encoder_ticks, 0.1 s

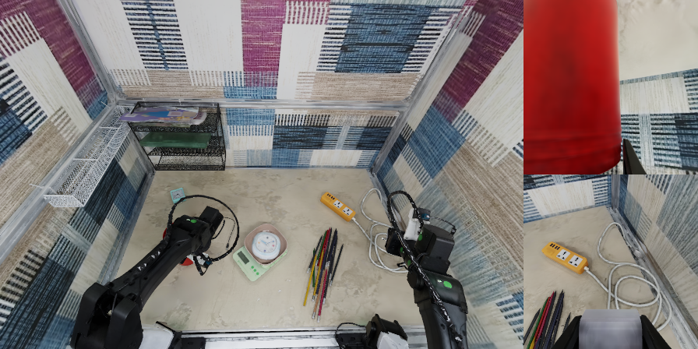R joints -18 42 46 -36 1 1, 257 -395 236, 79 -29 -54, -34 -94 0, 49. L joints -23 82 62 -69 -47 91, 269 324 156, 29 67 -69, -91 41 1, 24. Camera -70 57 872, 67 -4 -74, -3 -100 2
1840,2531,2573,1639,2058,2059,49,1784,2986,2753,1267,1517,3088,24

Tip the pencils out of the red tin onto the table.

1840,2531,2573,1639,2058,2059,8,1784,2987,2793,1224,1532,3096,24
